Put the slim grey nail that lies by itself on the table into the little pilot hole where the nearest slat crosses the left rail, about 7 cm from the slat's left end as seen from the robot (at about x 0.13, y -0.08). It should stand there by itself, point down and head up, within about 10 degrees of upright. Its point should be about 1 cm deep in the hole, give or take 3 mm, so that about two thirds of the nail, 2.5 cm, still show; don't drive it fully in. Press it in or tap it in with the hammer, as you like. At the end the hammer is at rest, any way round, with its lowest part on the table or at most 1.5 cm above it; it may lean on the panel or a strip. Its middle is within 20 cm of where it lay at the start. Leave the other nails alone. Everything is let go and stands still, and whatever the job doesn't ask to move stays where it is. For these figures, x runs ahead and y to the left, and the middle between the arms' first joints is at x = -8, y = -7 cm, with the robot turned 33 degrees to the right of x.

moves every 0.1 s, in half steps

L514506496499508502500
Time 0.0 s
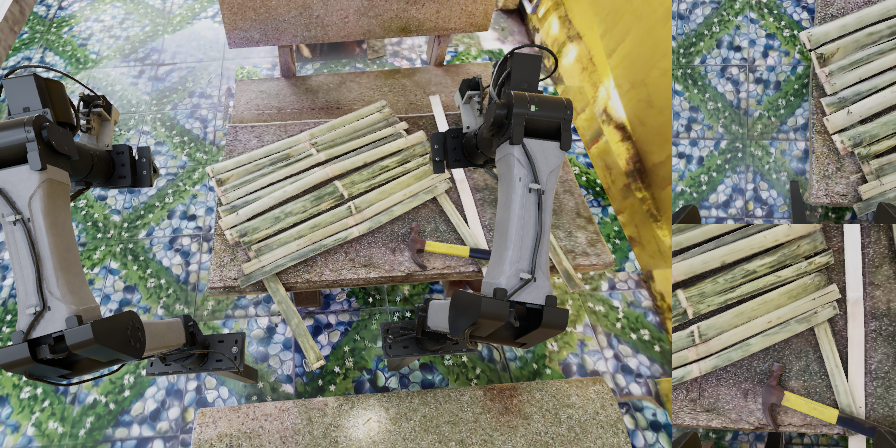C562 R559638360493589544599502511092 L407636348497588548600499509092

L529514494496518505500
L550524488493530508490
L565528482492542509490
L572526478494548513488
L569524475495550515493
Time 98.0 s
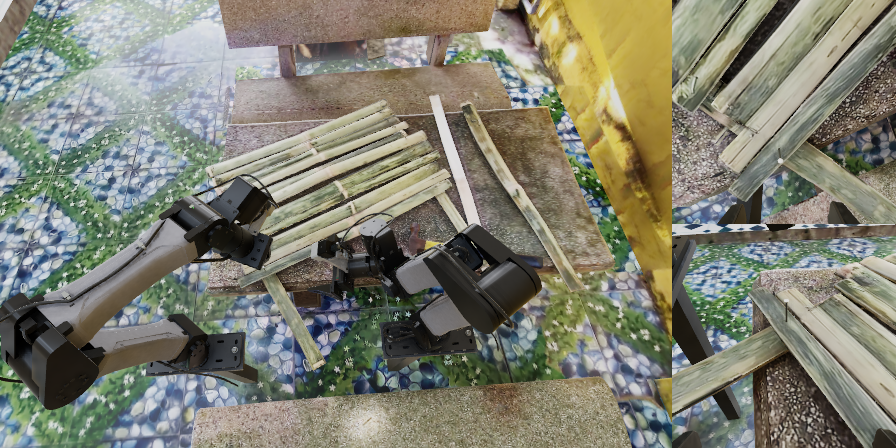C562 R487700326409540504505502600092 L459683329516597520593492465045

L494510492
L494514492
L495512493
L495512493
L497508495
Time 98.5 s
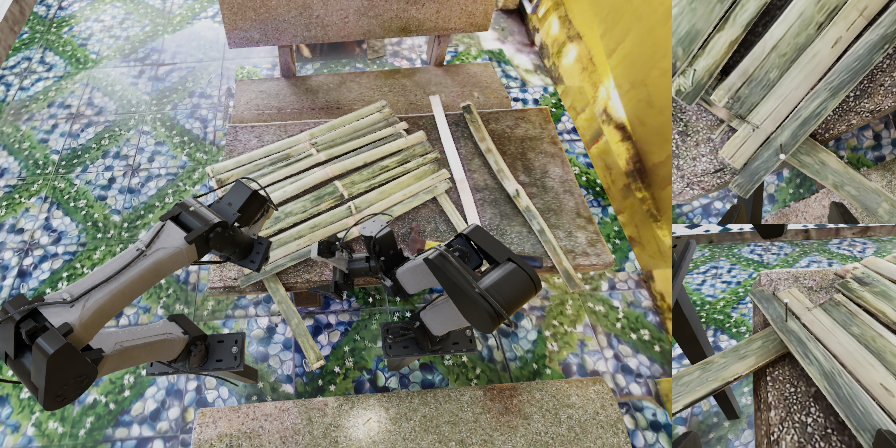C562 R487700326409540504505502600092 L458684328515597518593492465045

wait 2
L502498504
L502500504
L502500504
L502500504
L502498504
L503498505
L502498504
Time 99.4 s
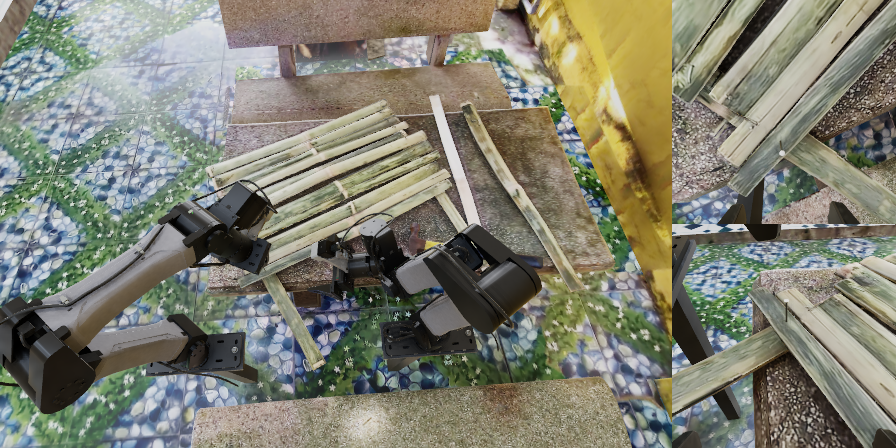C562 R487700326409540504505502600092 L458684327516597519593492464045

L502498504
hold
hold
hold
hold
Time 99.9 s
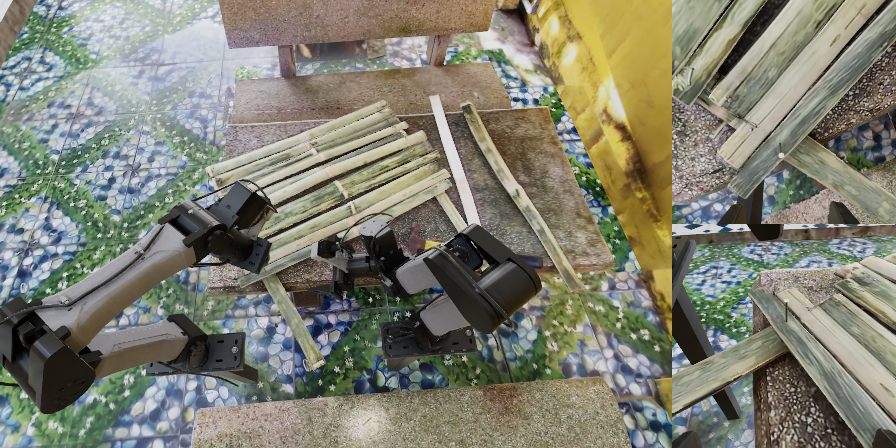C562 R487700326409540504505502600092 L458684327516597519593492464045

hold
hold
hold
hold
hold
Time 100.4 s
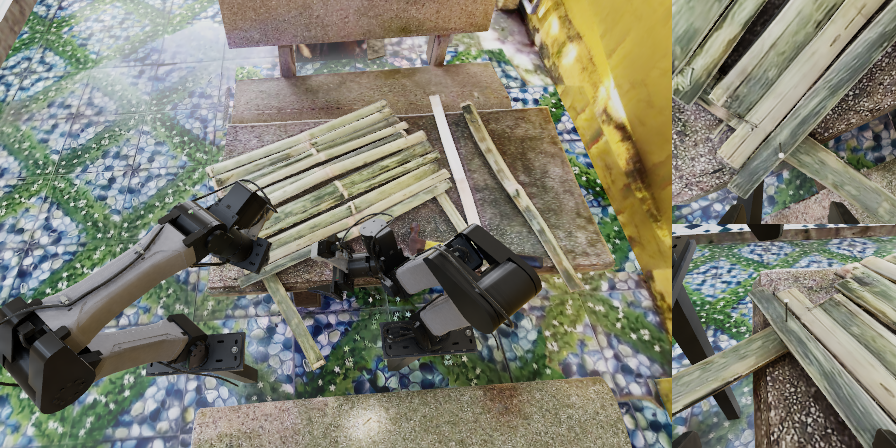C562 R487700326409540504505502600092 L458684327516597519593492464045

hold
hold
hold
hold
hold
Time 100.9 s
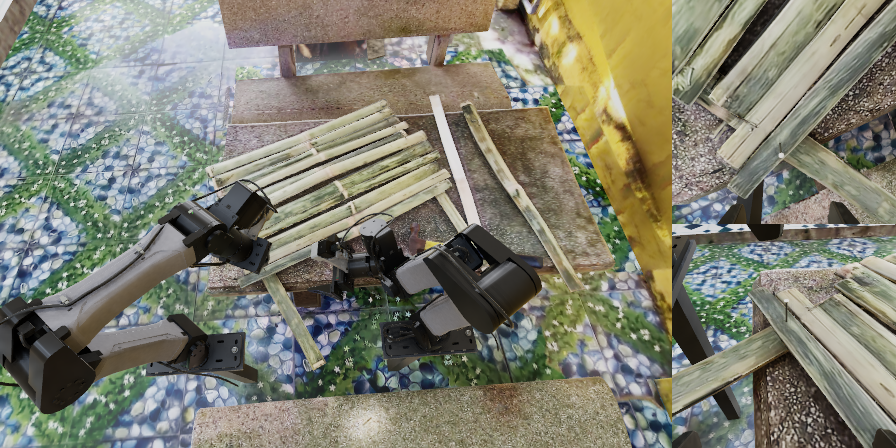C562 R487700326409540504505502600092 L458684327516597519593492464045

done
